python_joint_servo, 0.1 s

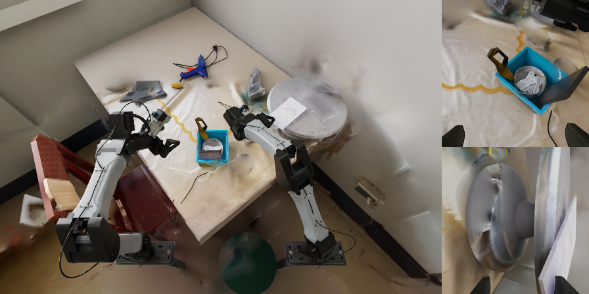R joints 32 137 116 -57 64 -3, 500 -176 133, 55 -72 -42, 12 -43 89, 56. L joints 1 79 68 -36 37 32, 365 214 249, 55 -59 -59, -72 -69 2, 91. Camera -100 7 960, 50 2 -86, 0 -100 -3
right.servo_j([0.562, 2.399, 2.025, -0.992, 1.124, -0.057])
right.gripper.move(0.056)
left.servo_j([0.017, 1.385, 1.187, -0.632, 0.648, 0.557])
left.gripper.move(0.091)

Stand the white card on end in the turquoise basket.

right.servo_j([0.578, 2.119, 1.408, -0.117, 1.144, -0.710])
right.gripper.move(0.054)
left.gripper.move(0.092)
